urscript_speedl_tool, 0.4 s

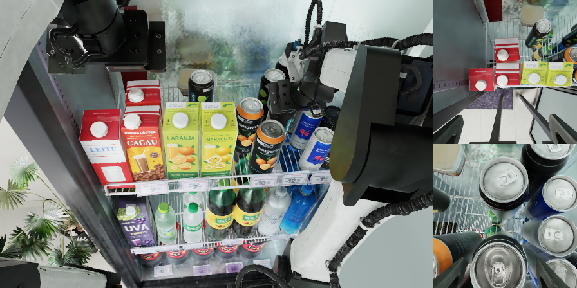R 200 499 528, -11 84 54, 98 1 19, 78. L -122 284 360, -4 87 50, 100 -1 9, 94. Camera 654, 5 79 62, 100 -6 0

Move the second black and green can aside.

speedl(in_tool([0.003, -0.001, -0.002, 0.00, 0.00, 0.00]), a=5) # right
rq_move(42) # right
speedl(in_tool([0.000, 0.000, 0.000, 0.00, 0.00, 0.00]), a=5) # left
rq_move(0) # left
